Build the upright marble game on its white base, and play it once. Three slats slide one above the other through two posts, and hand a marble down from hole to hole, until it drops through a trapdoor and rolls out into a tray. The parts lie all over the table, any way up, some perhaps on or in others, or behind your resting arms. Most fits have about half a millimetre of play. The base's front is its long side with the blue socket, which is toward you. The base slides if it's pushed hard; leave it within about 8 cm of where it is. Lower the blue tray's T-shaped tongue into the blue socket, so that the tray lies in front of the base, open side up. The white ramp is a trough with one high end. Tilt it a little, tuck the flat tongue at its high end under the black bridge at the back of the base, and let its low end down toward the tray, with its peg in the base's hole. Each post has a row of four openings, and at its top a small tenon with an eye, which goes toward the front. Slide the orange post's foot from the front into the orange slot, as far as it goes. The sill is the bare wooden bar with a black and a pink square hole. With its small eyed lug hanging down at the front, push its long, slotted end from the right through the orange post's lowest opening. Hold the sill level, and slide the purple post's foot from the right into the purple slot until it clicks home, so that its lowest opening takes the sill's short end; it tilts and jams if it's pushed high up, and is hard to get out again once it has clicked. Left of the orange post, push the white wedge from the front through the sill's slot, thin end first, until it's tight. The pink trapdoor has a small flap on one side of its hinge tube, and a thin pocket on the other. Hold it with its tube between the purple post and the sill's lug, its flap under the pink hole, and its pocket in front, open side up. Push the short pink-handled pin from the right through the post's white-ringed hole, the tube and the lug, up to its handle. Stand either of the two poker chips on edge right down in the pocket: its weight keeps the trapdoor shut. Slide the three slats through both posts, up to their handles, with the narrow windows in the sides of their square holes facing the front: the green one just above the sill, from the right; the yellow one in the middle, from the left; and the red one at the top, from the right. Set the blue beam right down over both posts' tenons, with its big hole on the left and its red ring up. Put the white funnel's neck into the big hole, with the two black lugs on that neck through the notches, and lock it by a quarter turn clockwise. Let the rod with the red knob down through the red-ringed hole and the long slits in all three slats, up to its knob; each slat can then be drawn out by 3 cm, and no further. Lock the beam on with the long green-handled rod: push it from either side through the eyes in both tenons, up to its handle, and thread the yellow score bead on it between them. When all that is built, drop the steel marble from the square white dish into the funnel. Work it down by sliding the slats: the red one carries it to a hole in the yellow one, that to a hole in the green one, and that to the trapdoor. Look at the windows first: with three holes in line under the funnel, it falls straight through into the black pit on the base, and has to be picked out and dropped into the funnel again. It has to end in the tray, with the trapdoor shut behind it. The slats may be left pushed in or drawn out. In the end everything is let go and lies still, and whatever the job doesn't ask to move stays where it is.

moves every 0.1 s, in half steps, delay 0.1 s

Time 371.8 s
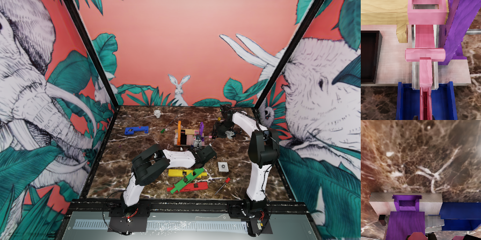C550 R554698382461592502496500400013 L527705364503565576600500496009

hold
R502502499
R502502499499502498490
R503502498
R502502496498504501490
R502502496
R502502496
R504502495
R504502495
R503502494
R504502495
R504502495
R504502495
R504502495
R504502495
R504502495
R504502495
R504502495
R503502498
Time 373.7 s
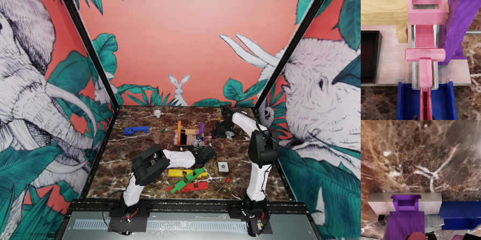C550 R553698382460592501495499400013 L527705364503565576600500496009

R503500498
R503500498
R503500498
R503500498
R506500499
R506500499
R506500499
R503500498
R503500498
R503500498
R506500499
R506500499 L501500502
R506500499 L501500506
L502500508
L505498509501498497492
L505498509
L504500511
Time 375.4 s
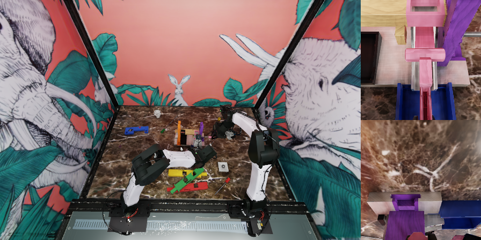C550 R553699382459591501495499400013 L528704365504565576600499496009

L502504511
L503506512
L502508508
L503508505
L500510504
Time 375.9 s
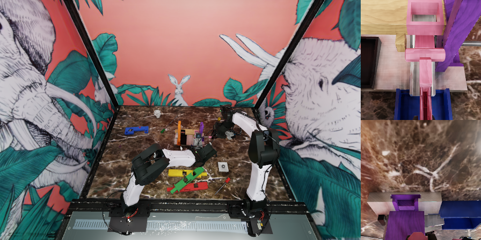C550 R553699382460591502495500400013 L528703366504564577600498496009

L500510504
L502510503
L500510504
L500510504
L502510503
L502510503
L500510504
L500510504
L500510504
L500510504
L500510504
L502510503
L501508502
L500504500
hold
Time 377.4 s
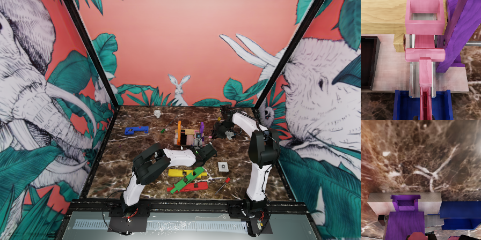C550 R553699382460592502495500400013 L528704366503565576600498497009

hold
L499502503
L500502507
L501502509
L502502511
L502502511
L501502509
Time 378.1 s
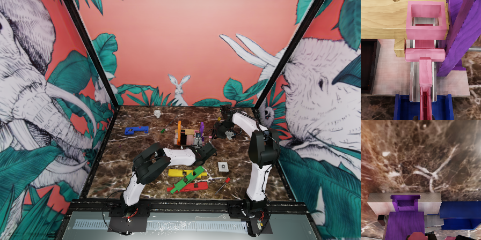C550 R553699382460592502495500400013 L528704368503565576600498497009

L501502506
hold
hold
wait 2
L500500500501502502508
L500498500
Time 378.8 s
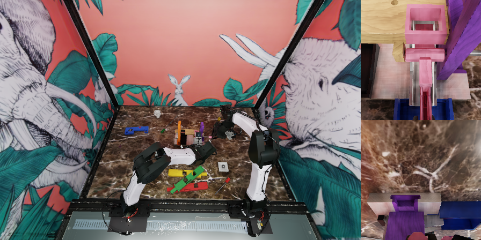C550 R553699381460592502495500400013 L528704369503565576600499497009

L500496500
L500494500
L500494500
L500494500
L500494500
L500494500
L500494500
L500494500
L500494500
L500494500
L500494500
L500494500
L500496500
L500496500
L500496500
L500496500
L500496500
L500496500
L500496500
L500496500
L500496500
L500496500
L500496500
L500496500
L500496500500500500508
L500496500
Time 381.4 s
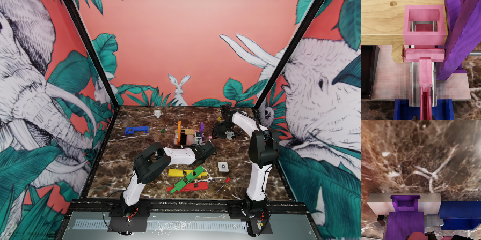C550 R553699381460592501495499400013 L528704369503565576600499496009

hold
hold
L500496500
hold
hold
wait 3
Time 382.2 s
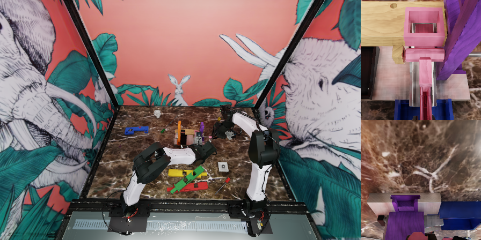C550 R553699381460592501495499400013 L528704369503565576600499496009

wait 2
R494500501
R489500502
R487500501
R485500502
R480500502
R477500504
R474500504
R473500505
R473502505
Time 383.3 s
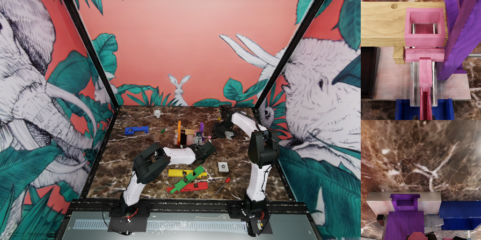C550 R552698381461592502495500400013 L528704369503565576600500496009

R471502506
R468504505
R464504505
R469504507
R474504506499500505490
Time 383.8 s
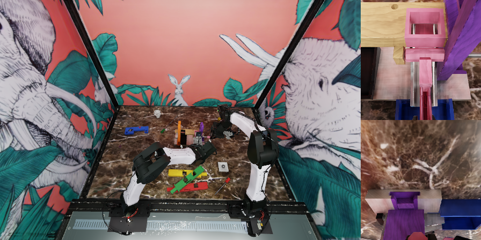C550 R551698381463593502495500400013 L528704369503565576600500496009

R475504505500500507490
R477506504500500507490
R477506504498500508490
R478506506500498507490
R477506504500498507490
R477506504498500508490
R477506504498500508490
R478506506500500507490
R477506504498500508490
R477506504498500508490
R478506506498500508490
R477506504500500507490
R478506506500500507490
R477506504498500508490
R477506504498500508490
R478506506500500507490
R477506504500500507490
R477506504498500508490
R478506506498500508490
R477506504498500508490
R478506506500500507490
R478506506500500507490
R478506506498500508490
R481506504500500507490
R483506503500500507490
R488506503500500507490
R491506501500500507490
R491506501500498507490
R491506501500498507490
R488504500500498507490
R488504500500500507490
R488506500500500507490
R490506499500500507490
R490506499499500505490
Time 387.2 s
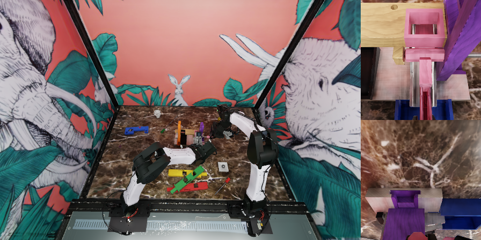C550 R550698382463593503495501400013 L528704369503564576600499496009

R490504499
R491504501
R491504501
R491504501
R491504501
R491504501
R491504501
R491504501
R493504500
R493504500
R493504500
R493504500
R493504500
R495504499
R496504500
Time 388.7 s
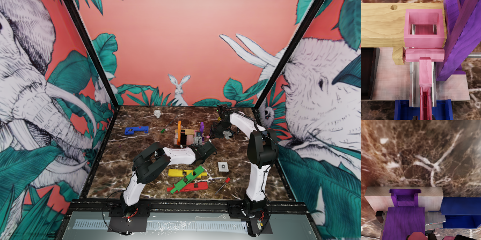C550 R550698382461592503495501400013 L528703369504564576600499496009

hold
hold
hold
hold
R496502500
R493502500
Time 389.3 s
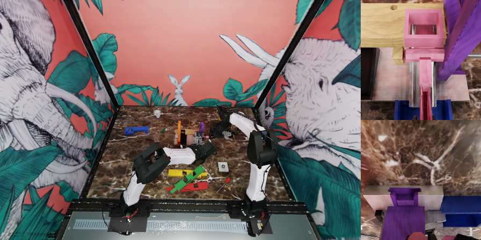C550 R549698382460592502495500400013 L528703369504564576600499496009

R488502500
R484502500
R487500501
R491500501
R493500500
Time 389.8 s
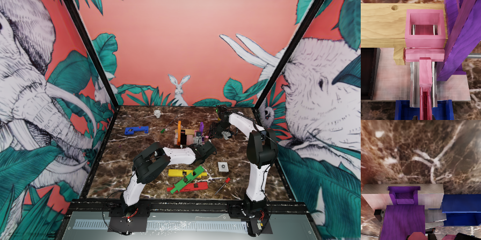C550 R548699382460591502494500400013 L528704369503564576600499496009

R493500500
R491500501
R493500500
R493500500
R493500500
R493500500
R493500500
R493500500
R494500501
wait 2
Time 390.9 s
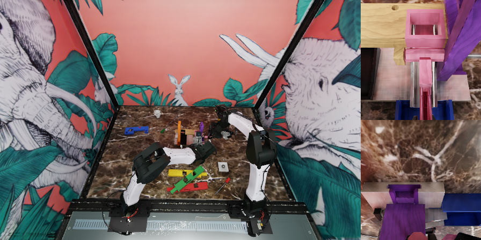C550 R547698382461592503495500400013 L528704369503564576600499496009

hold
hold
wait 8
L500500500501500502516
L500500500501500502516
L498500501501500502510
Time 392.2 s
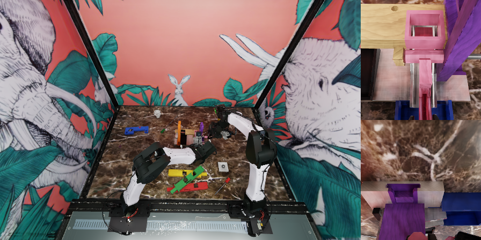C550 R547699382460592502495500400013 L528703369503564576600499496019

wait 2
L496502498
L496502498
L495502499
L495504499
L495504499
L495504499
L495502499
L495504499
L495504499
L496502500
L495502499
L495504499
L495504499
L495504499
L495504499
L496502500
L495504499
L495504499
L495502499
L496502500
L496502500
L496502500
L495502499
L496504498
L495502499
L495502499
R496500500501500502509 L496502500
R491500501 L495502499
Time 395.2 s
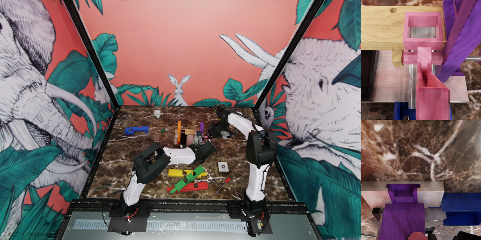C550 R547699382460592502495500400013 L529703369504564577600499496025

R488500500 L495502499
R485502502500502500500 L495504499
R480500502 L495502499
R478500502 L495502499
R473500502 L496502500
R472500503 L495502499
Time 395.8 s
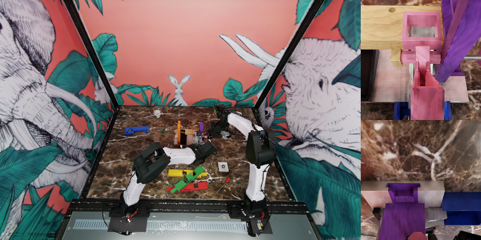C550 R546698382461592502494500400013 L529703369504564577600499496025

R469502502 L496502500
R469502502 L495502499
R470502501 L495502499
R470502501 L496502498
R473502502 L495502499
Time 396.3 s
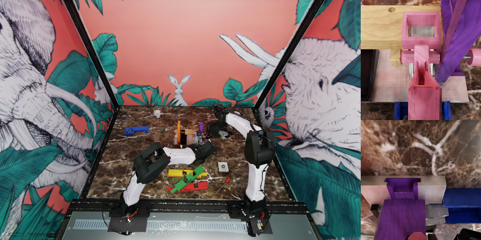C550 R544698382461592502495500400013 L529703369504564577600499496025

R478502502 L495502499
R479502500 L496502500
R482502501 L495504499
R482502501 L496502500
R482502501 L495502499
R482502501 L495502499
R482502501 L495502499
R482502501 L495502499
R487502501 L496502500
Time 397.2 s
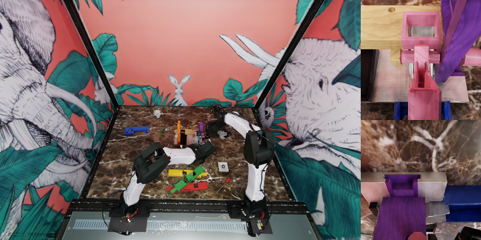C550 R542698382461592502494500400013 L529703369504564577600499496025

R493502500 L495502499
R500500500 L496504498
L496504498
L496502500
L496502500
R500500500500500500514 L496502500
R500500500500500500512 L496502498
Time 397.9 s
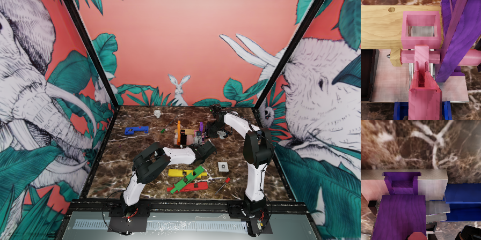C550 R541699382461592502494500400016 L529703369504564577600499496025

R501498502500500500506 L495502499
R504490502 L496502500
R505486504 L496502500
R505486504 L497502499
R506486506 L497502499
R505486504 L497502499
R505486504 L496502500
R506486506 L497502499
R505486504
R505486504
R505486504
R506486506
R505486504
R505486504
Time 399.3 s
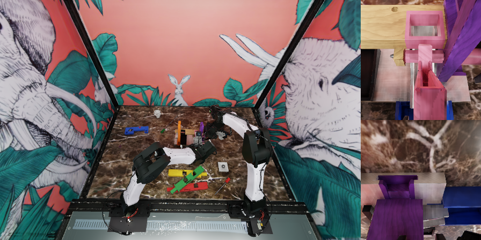C550 R540700382462592501495499400025 L528703369503564577600500496025

R505486504
R505486504
R505486504
R505486504
R505486504
R505486504
R502488503
R501488502
R501490502
R501490502
R501490502
R501490502
R500490500
R500490500
R500492500
R500494500
R500496500
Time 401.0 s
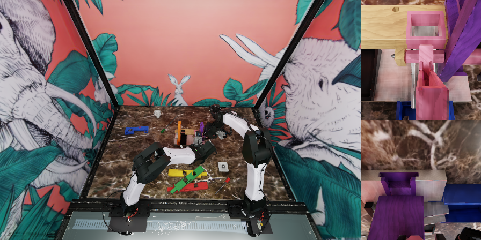C550 R540699382461592501495499400025 L528703369503564577600500496025

R500496500
R509472499 L498486480
R521450500 L498470462
R530430499 L499454443
R535424496 L498436434
R526452489 L464438447490496494500
R514482485 L428454461478494494500
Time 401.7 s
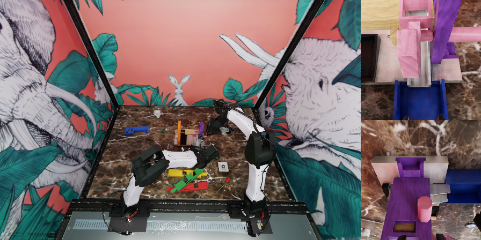C550 R544688384461592505493502400025 L529700362503565576600502494025

R504506484495496499500 L422478474475494496500
R503510489496496500500 L413496474465494500500
R500510493 L415504466460498498500
R500510493 L428506464462500499500
R500510493 L424502461460500496539
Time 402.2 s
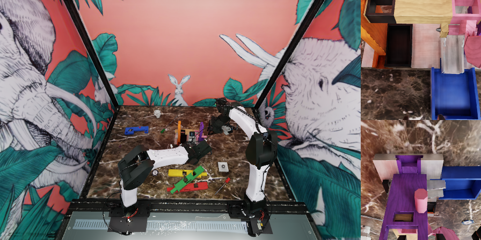C550 R545686382461592504494502400025 L515696359499575566600502499025

R500510493 L423500459458502495539
R500510493 L432504459461502497520
R501510495 L426502457460504498500
R502508496 L424502454457506498500
R502504499 L434502455461506497500
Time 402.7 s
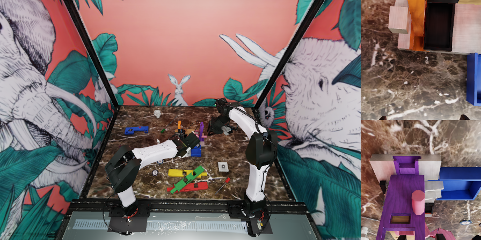C550 R545687382461592503495501400025 L501695356498587549600501503063

R502504499 L427500455461506497500
R502504499 L424502450457506498500
R502504499 L436502450461508497500
R502504499 L432500452460506496500
R502504499 L438498450462508494500
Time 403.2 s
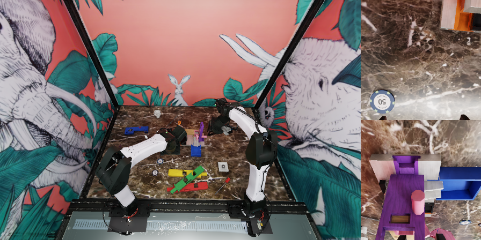C550 R545686382461592503495501400025 L487696353497595530600502506063

R503504498 L441496451464508493500
R502504499 L460494459471506494500
L470492460475508494500
L476490463480508493500
L477488469482506492500
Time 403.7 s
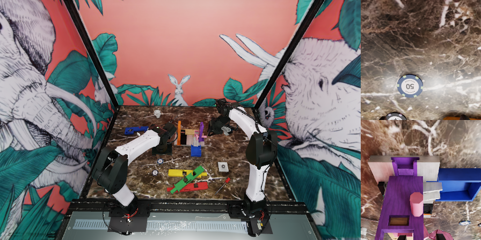C550 R545687381461592502495500400025 L476697349496599512600503504063

L478486474483504491500
L483484475486504492500
L487484478488504491500
L490484478489504493500
L488484479489502493500
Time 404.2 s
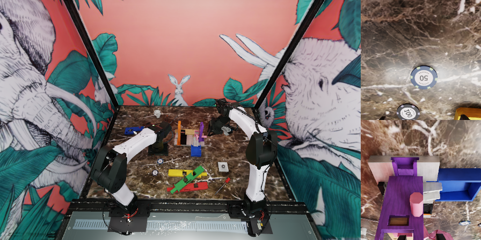C550 R545687381461592502495500400025 L471697348497600505600503504063

L491484480489502493500
L496486481490502492500
L502488483493502492500
L504490484493502492500
L505490485496502493500
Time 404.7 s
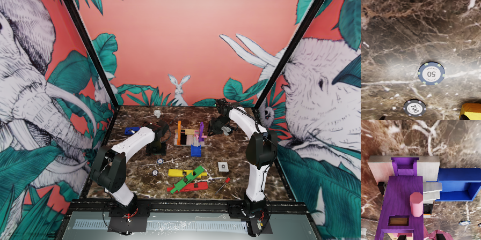C550 R545687381461592502495500400025 L469696347497600501600503504063

L505490485496502493500
L505490485496502493500
L505490485496502493500
L504490486496502493500
L505490485496502493500
L505490485496500493500
L505490485496500493500
L505490485496500493500
L505490485496500493500
L505490485496500493500
L504490486496500493500
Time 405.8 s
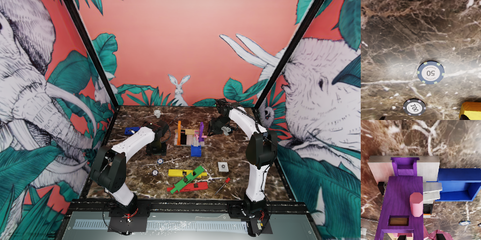C550 R545687381461592502495500400025 L469696347497600501600503504063

L505490488497500495500
L502490492
L501490495
L502490496
L502490496
